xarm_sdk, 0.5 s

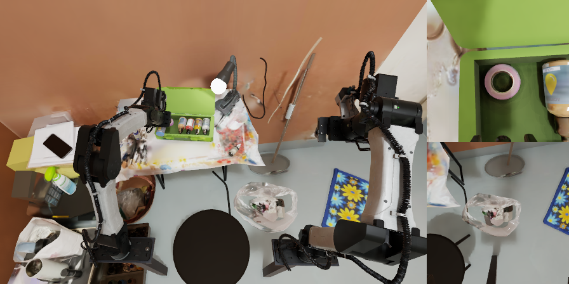R 274 -361 312, 47 -1 -88, -4 -100 -1, 94. L 517 227 91, 58 -4 -81, -10 -99 -3, 30. Camera -136 -17 855, 57 2 -82, 2 -100 -2
right.set_servo_cartesian([274.4, -361.3, 312.2, -179.5, -28.3, -2.3])
right.set_gripper_position(850)
left.set_servo_cartesian([517.0, 227.0, 90.8, -178.0, -35.8, -7.0])
left.set_gripper_position(269)

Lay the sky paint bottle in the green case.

right.set_servo_cartesian([274.3, -361.2, 312.4, -179.5, -28.3, -2.3])
left.set_servo_cartesian([568.4, 201.8, 90.1, -180.7, -41.8, -2.9])
left.set_gripper_position(140)
